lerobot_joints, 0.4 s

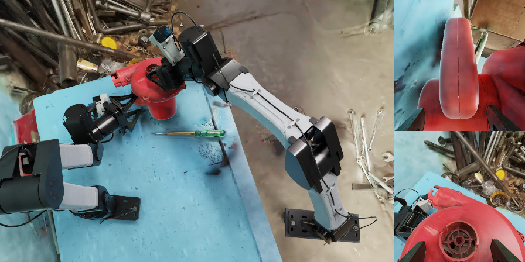R joints 46 130 113 -17 -26 7, 383 180 186, 19 84 -51, 84 -42 -36, 69. L joints 12 92 12 51 48 -84, 314 261 72, 73 -61 -33, 43 3 90, 65. Camera 46 12 881, 24 6 -97, 8 -100 -4
{"right_j1.pos": 45.6, "right_j2.pos": 130.2, "right_j3.pos": 112.5, "right_j4.pos": -17.4, "right_j5.pos": -26.2, "right_j6.pos": 7.5, "right_grip.pos": 74, "left_j1.pos": 12.2, "left_j2.pos": 92.4, "left_j3.pos": 12.3, "left_j4.pos": 50.7, "left_j5.pos": 48.3, "left_j6.pos": -84.0, "left_grip.pos": 71}

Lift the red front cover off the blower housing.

{"right_j1.pos": 46.4, "right_j2.pos": 133.4, "right_j3.pos": 116.3, "right_j4.pos": -18.3, "right_j5.pos": -25.3, "right_j6.pos": 8.0, "right_grip.pos": 74, "left_j1.pos": 10.1, "left_j2.pos": 96.1, "left_j3.pos": 15.2, "left_j4.pos": 53.1, "left_j5.pos": 45.1, "left_j6.pos": -86.5, "left_grip.pos": 70}
